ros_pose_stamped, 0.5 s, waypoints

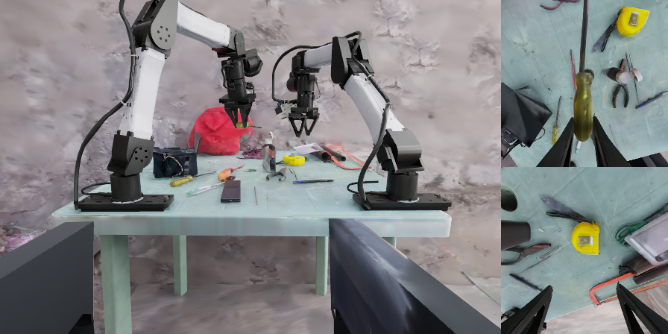R 431 -161 123, 1 2 -100, 83 -55 0, 85. L 317 61 163, 24 -10 -97, -36 -93 1, 24. Camera -657 30 236, 98 0 -21, 0 -100 0
right_pose: {position: {x: 0.4307, y: -0.1610, z: 0.1229}, orientation: {x: -0.880, y: -0.474, z: -0.011, w: 0.007}}
right_gripper: {position: 0.0848}
left_pose: {position: {x: 0.3170, y: 0.0609, z: 0.1633}, orientation: {x: 0.975, y: -0.179, z: 0.129, w: 0.027}}
left_gripper: {position: 0.0238}

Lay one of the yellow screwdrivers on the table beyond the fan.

right_pose: {position: {x: 0.4499, y: -0.1295, z: 0.0626}, orientation: {x: -0.856, y: -0.516, z: -0.005, w: 0.007}}
right_gripper: {position: 0.0838}
left_pose: {position: {x: 0.4106, y: 0.1234, z: 0.0525}, orientation: {x: 0.977, y: 0.117, z: 0.175, w: -0.025}}
left_gripper: {position: 0.0012}
